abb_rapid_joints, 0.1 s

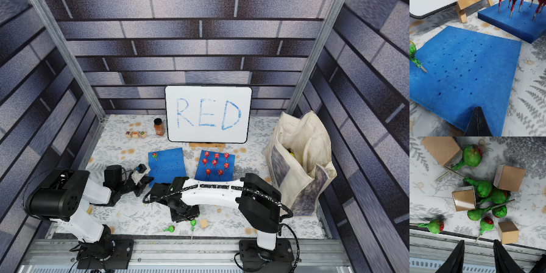R joints 72 103 75 -62 4 57, 111 -3 79, 5 -3 -100, 27 -96 5, 36. L joints -3 94 15 39 41 32, 293 182 30, 55 -67 -50, -79 -61 -5, 0. Camera -142 -76 873, 64 0 -77, 0 -100 0
T_ROB_R: MoveAbsJ [71.9,102.9,74.5,-62.1,4.2,56.5], vmax, fine, tool0;
T_ROB_R: g_MoveTo 36.2;
T_ROB_L: MoveAbsJ [-2.7,94.0,15.0,38.6,40.6,32.2], vmax, fine, tool0;
T_ROB_L: g_MoveTo 0.0;

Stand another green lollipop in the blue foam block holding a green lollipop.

T_ROB_R: MoveAbsJ [71.2,105.2,75.5,-66.8,1.9,58.2], vmax, fine, tool0;
T_ROB_R: g_MoveTo 34.9;
T_ROB_L: MoveAbsJ [-2.7,94.0,14.8,35.0,40.0,32.1], vmax, fine, tool0;
